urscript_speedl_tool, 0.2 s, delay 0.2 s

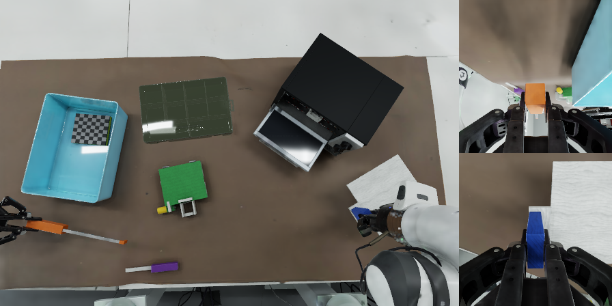R 388 707 -73, 4 100 -1, 87 -3 50, 19. L -549 749 -99, 72 67 -17, 21 2 98, 25. Camera 877, 1 99 14, 100 -1 0

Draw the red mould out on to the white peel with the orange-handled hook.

speedl(in_tool([0.089, -0.119, -0.129, -0.05, -0.07, -0.26]), a=5) # right
rq_move(255) # right
speedl(in_tool([-0.167, 0.110, 0.029, -0.12, 0.03, -0.20]), a=5) # left
rq_move(254) # left
